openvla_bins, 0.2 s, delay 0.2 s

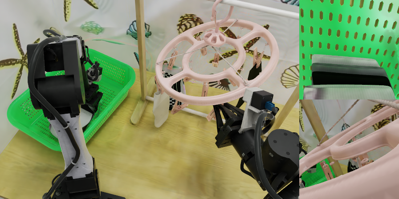R 162 14 645, -38 -72 59, 90 -12 42, 12. L -219 20 938, -1 65 76, 92 30 -25, 79. Camera 780, 1 -63 -77

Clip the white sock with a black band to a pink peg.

123 128 128 128 131 129 22 126 125 118 135 127 121 202
